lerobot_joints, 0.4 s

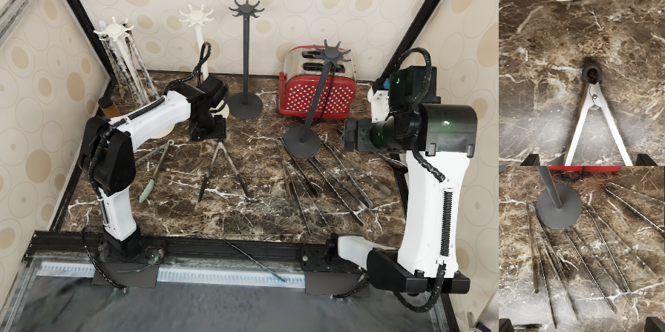R joints 1 68 102 -94 1 0, 212 -303 340, 49 1 -87, 2 -100 0, 91. L joints -32 110 91 -58 -2 -37, 356 90 110, 21 -9 -97, 9 -99 11, 66. Camera -158 -40 862, 48 0 -88, 4 -100 2
{"right_j1.pos": 1.1, "right_j2.pos": 68.1, "right_j3.pos": 102.2, "right_j4.pos": -94.3, "right_j5.pos": 0.7, "right_j6.pos": 0.2, "right_grip.pos": 100, "left_j1.pos": -32.1, "left_j2.pos": 109.6, "left_j3.pos": 91.1, "left_j4.pos": -57.9, "left_j5.pos": -2.1, "left_j6.pos": -37.3, "left_grip.pos": 72}

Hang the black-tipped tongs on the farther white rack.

{"right_j1.pos": 1.1, "right_j2.pos": 68.1, "right_j3.pos": 102.2, "right_j4.pos": -94.3, "right_j5.pos": 0.7, "right_j6.pos": 0.2, "right_grip.pos": 100, "left_j1.pos": -34.0, "left_j2.pos": 117.6, "left_j3.pos": 99.6, "left_j4.pos": -66.9, "left_j5.pos": -2.2, "left_j6.pos": -41.8, "left_grip.pos": 73}
